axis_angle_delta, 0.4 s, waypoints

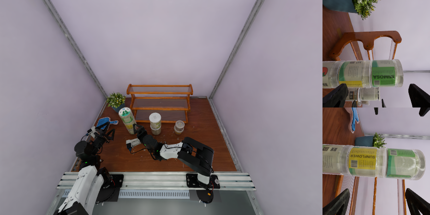R 282 126 158, 75 66 -7, 3 7 100, 90. L 279 291 193, 94 -35 1, -1 -1 100, 89. Camera -51 -62 780, 64 2 -77, 0 -100 -2

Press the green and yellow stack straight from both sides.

right position: 1.1 -1.2 1.9; rotation: 0.55 -0.39 -0.74 4.1; gripper: 9.1
left position: 0.2 0.9 -0.2; rotation: -0.35 0.35 0.87 2.9; gripper: 9.1
